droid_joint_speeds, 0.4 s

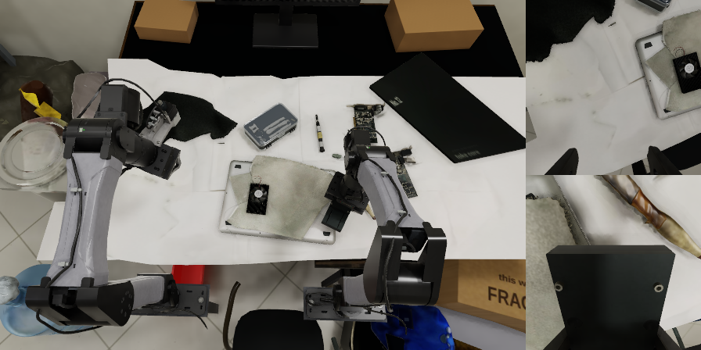R joints -1 89 61 -63 1 26, 254 -230 79, -3 0 -100, -45 -89 1, 57. L joints 1 80 90 -81 9 22, 286 211 255, 32 -15 -93, -39 -92 1, 60. Camera -41 -26 899, 41 2 -91, 3 -100 -1

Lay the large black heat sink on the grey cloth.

[0.41, 0.14, 0.15, 0.01, -0.01, 0.07, 0.57, 0.00, 0.00, 0.00, 0.00, 0.00, 0.00, 0.35]
